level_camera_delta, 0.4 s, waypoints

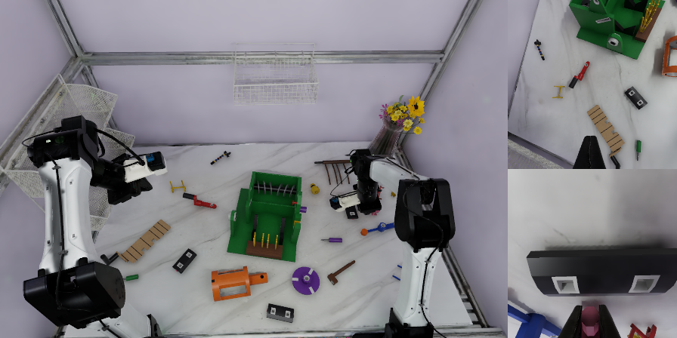R 387 860 534, 26 97 1, -3 0 100, 13. L -261 584 427, 42 84 34, 29 23 -93, 0. Camera 878, 0 77 64, 100 0 0

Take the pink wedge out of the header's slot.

R500505502500500499487 L501500500500500500500
